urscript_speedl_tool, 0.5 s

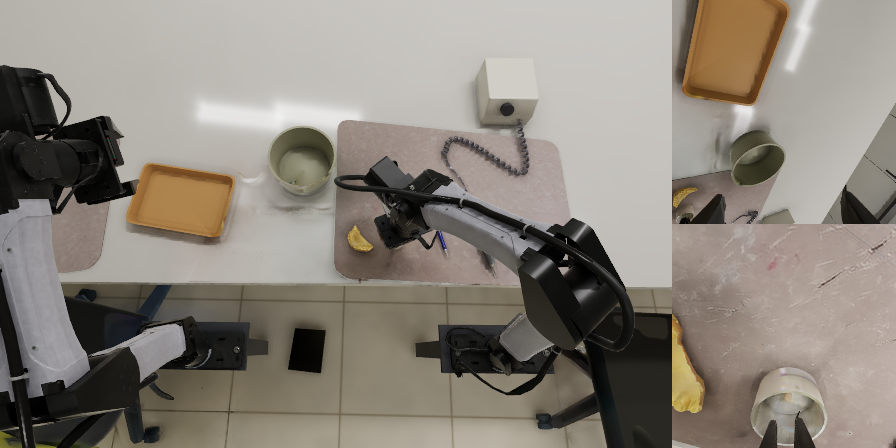R 124 828 237, -2 100 3, 92 1 38, 8. L -328 554 279, 1 87 49, -25 -47 85, 65. Camera 871, -1 95 30, 100 1 0

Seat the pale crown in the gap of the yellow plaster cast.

speedl(in_tool([0.000, 0.001, 0.025, -0.01, -0.05, -0.01]), a=5) # right
rq_move(234) # right
speedl(in_tool([0.000, 0.000, 0.000, 0.00, 0.00, 0.00]), a=5) # left
rq_move(76) # left
